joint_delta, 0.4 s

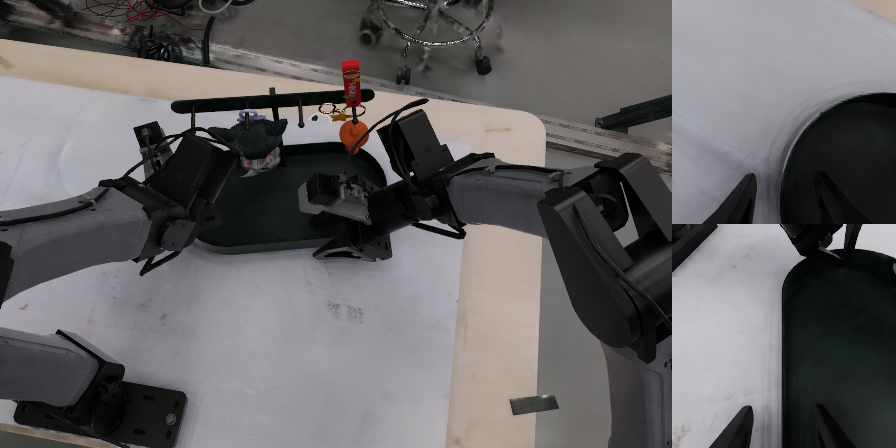R joints 41 124 73 -9 -48 -50, 264 89 31, -24 78 -58, 97 26 -4, 45. L joints -22 79 30 -17 -27 -47, 276 290 36, 50 30 -81, 51 -86 0, 45. Camera -87 7 827, 43 7 -90, 17 -99 0

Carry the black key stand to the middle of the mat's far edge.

R509503486541514505501 L505518493518510496501
